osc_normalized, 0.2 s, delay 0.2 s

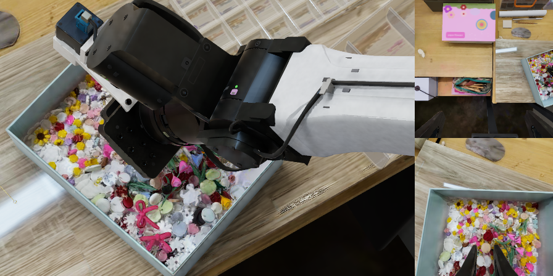R 342 7 65, 47 30 -83, 40 -91 -11, 21. L 273 278 313, 46 2 -89, 2 -100 -1, 95. Camera 58 74 844, 27 -15 -95, -50 -87 0

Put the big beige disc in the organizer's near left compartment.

[0.002, 0.003, 0.003, 0.000, 0.000, 0.000, 0.57, 0.000, 0.000, 0.000, 0.000, 0.000, 0.000, -1.00]
